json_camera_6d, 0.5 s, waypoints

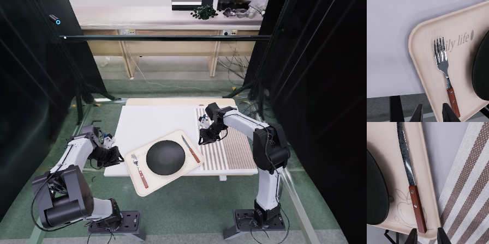R 98 113 883, -43 62 66, 86 5 51, 23. L -304 188 797, 34 44 83, 90 -40 -15, 23. Camera 825, 1 -64 -77
{"right": {"position": [0.098, 0.113, 0.883], "rotation": [-0.284, -0.783, 0.554, 0.857, 0.051, 0.512], "gripper": 0.023}, "left": {"position": [-0.304, 0.188, 0.797], "rotation": [-0.261, -0.803, 0.536, 0.905, -0.397, -0.155], "gripper": 0.023}}

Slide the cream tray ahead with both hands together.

{"right": {"position": [0.081, 0.083, 0.892], "rotation": [-0.439, -0.729, 0.526, 0.797, -0.046, 0.602], "gripper": 0.032}, "left": {"position": [-0.279, 0.217, 0.774], "rotation": [-0.464, -0.723, 0.513, 0.819, -0.570, -0.064], "gripper": 0.032}}
